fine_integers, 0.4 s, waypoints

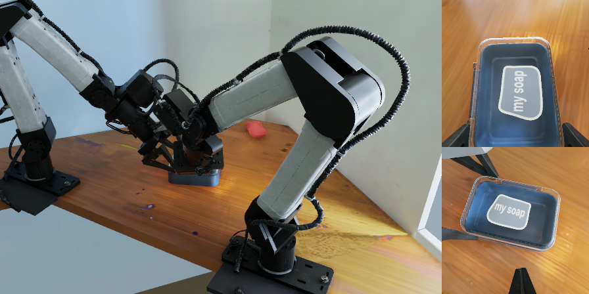R 134 -68 76, 55 35 -76, 54 -84 1, 0. L 179 22 47, 23 -66 -72, -94 -33 0, 84. Camera -513 -475 571, 76 41 -50, 47 -88 -1
13363,-6759,7564,-26644,-7901,-9981,0,17852,2163,4690,20921,-14890,8435,8445

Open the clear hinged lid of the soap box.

13392,-6771,7583,-26645,-7896,-9990,0,18109,2137,5951,20910,-12379,6406,8080
